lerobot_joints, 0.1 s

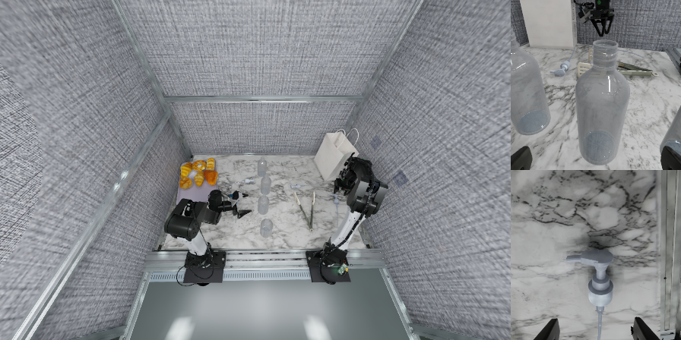R joints -25 122 101 -75 1 -10, 345 -471 84, -11 2 -99, -26 -97 1, 56. L joints -11 96 19 57 66 17, 261 95 123, 20 -97 -14, -98 -20 1, 93. Camera -120 56 905, 62 -1 -79, -1 -100 0
{"right_j1.pos": -25.4, "right_j2.pos": 121.7, "right_j3.pos": 100.9, "right_j4.pos": -75.4, "right_j5.pos": 0.8, "right_j6.pos": -10.5, "right_grip.pos": 60, "left_j1.pos": -11.5, "left_j2.pos": 96.2, "left_j3.pos": 19.2, "left_j4.pos": 57.5, "left_j5.pos": 65.5, "left_j6.pos": 17.2, "left_grip.pos": 100}

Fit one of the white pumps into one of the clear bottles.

{"right_j1.pos": -25.7, "right_j2.pos": 122.5, "right_j3.pos": 102.0, "right_j4.pos": -79.4, "right_j5.pos": 1.0, "right_j6.pos": -11.3, "right_grip.pos": 60, "left_j1.pos": -11.9, "left_j2.pos": 96.0, "left_j3.pos": 19.8, "left_j4.pos": 55.9, "left_j5.pos": 66.5, "left_j6.pos": 18.0, "left_grip.pos": 100}
